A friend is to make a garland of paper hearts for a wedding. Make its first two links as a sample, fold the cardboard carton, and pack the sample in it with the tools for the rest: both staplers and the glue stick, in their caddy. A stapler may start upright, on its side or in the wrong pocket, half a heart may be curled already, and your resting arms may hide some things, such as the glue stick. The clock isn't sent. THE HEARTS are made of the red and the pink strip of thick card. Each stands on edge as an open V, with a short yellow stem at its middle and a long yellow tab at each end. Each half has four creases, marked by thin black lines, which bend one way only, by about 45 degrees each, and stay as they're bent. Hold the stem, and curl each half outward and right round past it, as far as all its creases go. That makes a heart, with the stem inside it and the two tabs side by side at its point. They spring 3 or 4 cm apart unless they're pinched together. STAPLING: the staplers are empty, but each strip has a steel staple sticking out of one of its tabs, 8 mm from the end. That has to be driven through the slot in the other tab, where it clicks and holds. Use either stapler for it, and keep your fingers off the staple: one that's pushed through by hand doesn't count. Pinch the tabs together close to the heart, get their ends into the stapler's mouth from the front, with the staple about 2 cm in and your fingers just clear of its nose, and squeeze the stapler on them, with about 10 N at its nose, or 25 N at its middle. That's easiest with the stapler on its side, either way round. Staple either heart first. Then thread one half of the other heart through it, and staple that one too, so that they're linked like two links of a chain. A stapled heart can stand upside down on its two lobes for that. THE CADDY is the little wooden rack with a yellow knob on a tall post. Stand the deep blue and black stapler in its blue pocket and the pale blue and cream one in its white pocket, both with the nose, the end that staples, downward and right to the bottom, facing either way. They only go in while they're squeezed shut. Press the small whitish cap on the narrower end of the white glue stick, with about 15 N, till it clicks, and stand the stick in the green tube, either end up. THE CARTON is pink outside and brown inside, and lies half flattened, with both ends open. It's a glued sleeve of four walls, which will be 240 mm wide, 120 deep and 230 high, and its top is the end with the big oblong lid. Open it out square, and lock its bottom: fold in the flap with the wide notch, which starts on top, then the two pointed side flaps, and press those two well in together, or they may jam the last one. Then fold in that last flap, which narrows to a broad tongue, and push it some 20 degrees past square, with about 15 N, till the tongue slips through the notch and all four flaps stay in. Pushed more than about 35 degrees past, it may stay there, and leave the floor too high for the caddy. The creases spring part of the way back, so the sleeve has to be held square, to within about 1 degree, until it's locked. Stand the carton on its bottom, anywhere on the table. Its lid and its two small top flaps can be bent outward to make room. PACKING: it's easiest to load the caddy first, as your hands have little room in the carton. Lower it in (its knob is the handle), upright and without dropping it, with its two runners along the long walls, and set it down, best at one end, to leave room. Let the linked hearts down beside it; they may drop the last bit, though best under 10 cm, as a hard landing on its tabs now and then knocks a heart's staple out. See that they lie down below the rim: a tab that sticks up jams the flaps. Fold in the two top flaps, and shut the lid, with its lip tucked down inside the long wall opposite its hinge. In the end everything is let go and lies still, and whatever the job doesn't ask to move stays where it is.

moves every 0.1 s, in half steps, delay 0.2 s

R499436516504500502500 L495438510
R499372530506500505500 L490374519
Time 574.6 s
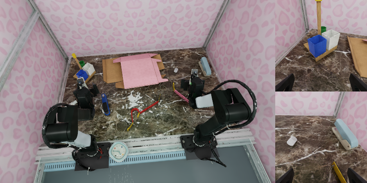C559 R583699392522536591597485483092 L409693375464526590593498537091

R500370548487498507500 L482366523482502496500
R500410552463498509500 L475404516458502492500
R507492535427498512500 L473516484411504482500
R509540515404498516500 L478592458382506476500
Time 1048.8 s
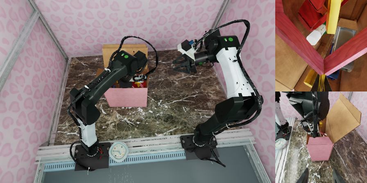C559 R536635363411546506506499600041 L471668364469590531509535407006

L493514491490500503495
L495510494492500503495
L493508493494500503495
L493506493494500503495
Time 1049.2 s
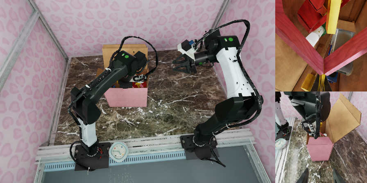C559 R536635363411546506506499600041 L472669364470591528510532406006

L493506493494500505495
L493506493494500505495
L493506493494500505495
L493506493494500503495
L492506495496502504495
L492504495496502504495
L492504495496500504495
L493504493496500504495
L492504495496502504495
L494504495
L492504495496500504495
L492504495496500504495
L492504495496502504495
L492504495
L492504495496500504517
L493504493496500504517
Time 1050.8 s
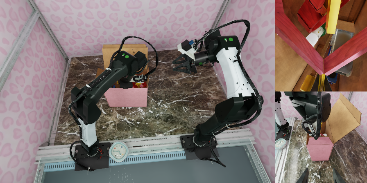C559 R536634363411546506506498600041 L472670364470591528510532406006

L492504495496500504513
L492504495496502504500
L493504493496502504500
L493504493496502504500
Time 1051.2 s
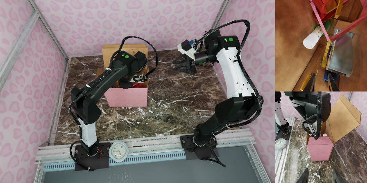C559 R536634363411546506506498600041 L472670364470591528510532406021

L493504493494502503500
L491504493494502505500
L491504493494502505500
L491504493494502505500
L491504493494502505500
L491504493494502505500
L490458495508500495500
L492414497523500486500
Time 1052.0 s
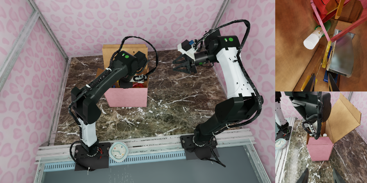C559 R536634363411546506506498600041 L472670364471591528511532406021

L494396497530500482500
L490388495534500481500
L485398491530500480500
L483412490526500480500
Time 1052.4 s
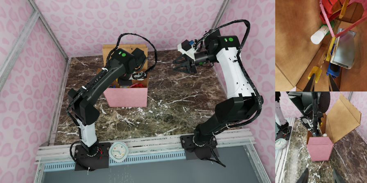C559 R536634363411546506506498600041 L472662364475591534513538408021

L483416490521502472500
L481414490515504461500
L483412488509508443500
L487412483506514428500
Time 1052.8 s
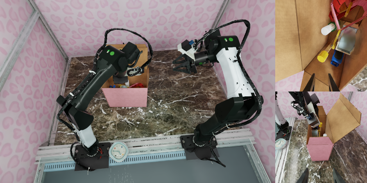C559 R536634363411546506506498600041 L469652363483590541517544412021

L496414478503518420500
L510412477501524416500
L514428479499522416500
L510444477495520419500
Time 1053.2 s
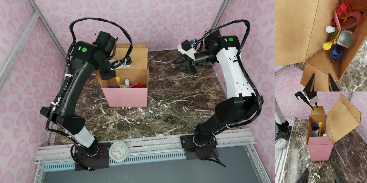C559 R536634363411546506506498600041 L461641361510591541532536412021

L494454477498508426490
L482452480502496430490
L457456490507476438483
L437458505511460447488
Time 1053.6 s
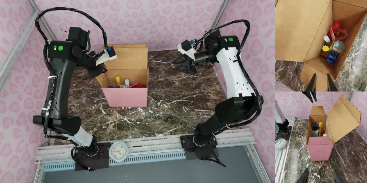C559 R536634363411546506506498600041 L454636360540584537545517412015

L443464511512462459500
L459466514513468469500
L484482523510484477500
L502496526506496482500
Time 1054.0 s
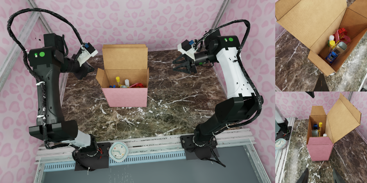C559 R536634363411546506506498600041 L440635360547575547567504426000

L510494523505502488500
L510490519507502491500
L511486515509502493500
L511482509511504493500
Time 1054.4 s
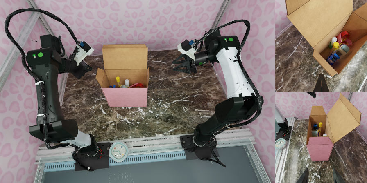C559 R536634363411546506506498600041 L439636362549573548571499430000

L511482509511504493500
L511482507510504495500
L511482507510504495500
L511482509510504495500
L511482509510504495500
L511482509510504495500
L509482509510504495500
L509482509510504495500
L509484507510504495500
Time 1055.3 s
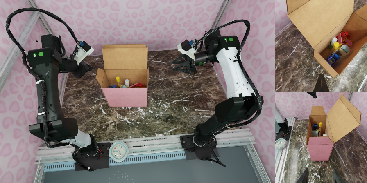C559 R536634363411546506506498600041 L439636363549573548571498430000

L509484507510504495500
L510486505508504497500
L508486505508502497500
L508488505508502497500
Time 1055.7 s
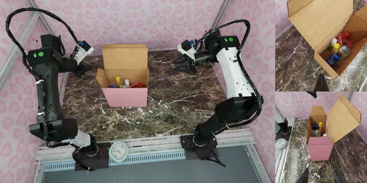C559 R536634363411546506506498600041 L439636363550572548571498430000

L506486505508502497500
L508488503508502497500
L508488503506504497500
L508488503506504497500
L508488501506502497500
L508488501506504497500
L508488501506504497500
L508488501506504497500
R477494490503512490477 L491504493512506497500
R452488480504524482477 L471520485520508496500
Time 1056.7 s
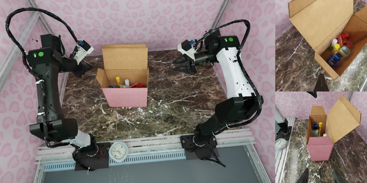C559 R536634363411546506506498600041 L439636363550572549571498430000

R433496482502532474469 L477542488520508496500
R428506500498540472481 L496544496522512498500
R439536535492546473495 L530530505522514500500
R445562553488546477500 L545520510520512502500
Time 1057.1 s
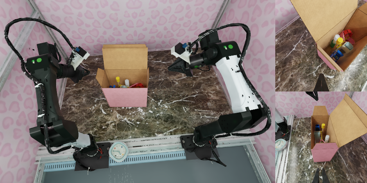C559 R528631355415552511509494599002 L434643361551570550572496431000

R447584562488540479500 L559498509518508502500
R442588563490534481500 L563484509516502499500
R439578557497526488500 L559482509514498499500
R439564551501520494500 L558488507510496499500
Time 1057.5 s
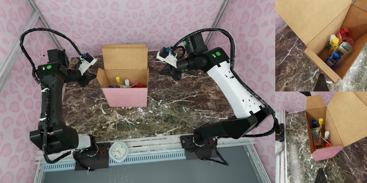C559 R519639356424563517522500598000 L442649361555567549567499426000

R436524545510516501500 L553502509508494501500
R428486542515512507500 L549514510506494501500
R427506536512510505500 L537530511506492501500
R431532530508510501500 L527540512508492501500
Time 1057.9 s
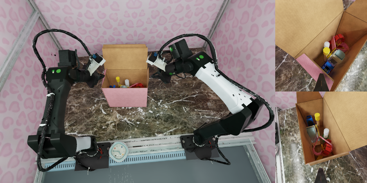C559 R510649359428567518527503596000 L452649360557566549566500425000

R441552529508510501500 L513538515508492501500
R451564528506508501500 L503530516508494501500
R468554527508508503500 L469480529517502493500
R476536526510508505500 L440434539523510486500
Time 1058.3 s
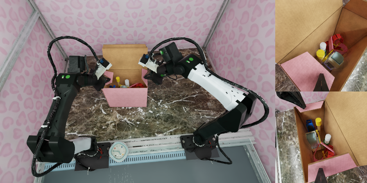C559 R502653359428567519528502596000 L457657360557566549567498425000

R509490511506506519516 L425414552530520478500
R542448498503506532516 L439410551532534475500
R563422485496504544526 L466434549530546473500
R567406486494502552515 L479448556526550472500
